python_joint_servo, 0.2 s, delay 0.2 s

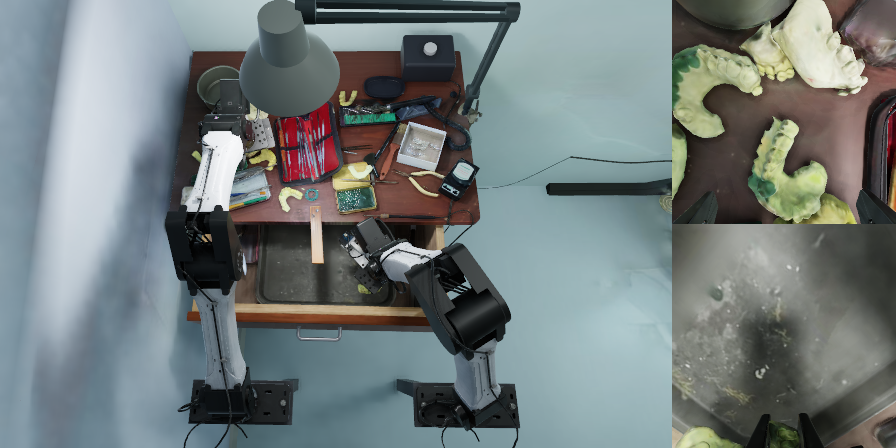R joints 30 122 55 -17 -1 -16, 294 -52 -101, 10 9 -99, 73 -69 1, 18. L joints 1 141 124 -46 -6 -13, 585 257 45, 43 11 -89, 26 -97 1, 85. Camera 72 25 916, 33 2 -94, 1 -100 -1
right.servo_j([0.528, 2.124, 0.968, -0.289, -0.026, -0.288])
right.gripper.move(0.018)
left.servo_j([0.018, 2.465, 2.160, -0.810, -0.097, -0.225])
left.gripper.move(0.085)

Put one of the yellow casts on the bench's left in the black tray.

right.servo_j([0.547, 2.205, 0.996, -0.215, -0.064, -0.349])
right.gripper.move(0.000)
left.servo_j([0.018, 2.447, 2.160, -0.784, -0.100, -0.223])
left.gripper.move(0.086)
